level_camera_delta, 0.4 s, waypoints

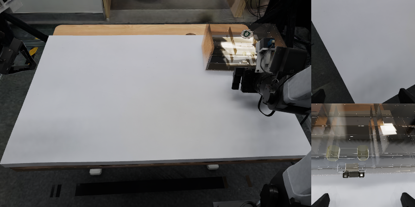R 310 497 466, 6 58 81, 100 -4 -5, 95. L -286 322 339, 22 88 43, 89 0 -45, 95. Camera 534, 2 82 58, 100 -3 0

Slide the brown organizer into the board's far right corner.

R492519514500486504499 L500500500500500500500
